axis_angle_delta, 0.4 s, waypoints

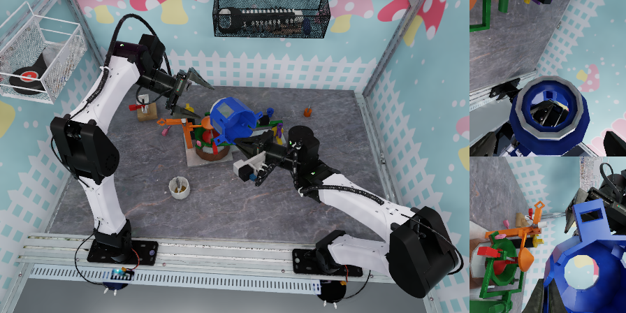R 252 -28 245, 43 89 -15, 23 4 97, 5. L 345 80 301, -6 -89 -45, 48 -42 77, 91. Camera -198 -32 845, 56 2 -83, 5 -100 1

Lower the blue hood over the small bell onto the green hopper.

right position: -0.2 0.0 0.5; rotation: 0.44 -0.90 0.07 0.9; gripper: 0.0
left position: -0.2 -0.5 0.3; rotation: -0.67 0.34 -0.66 1.5; gripper: 9.2
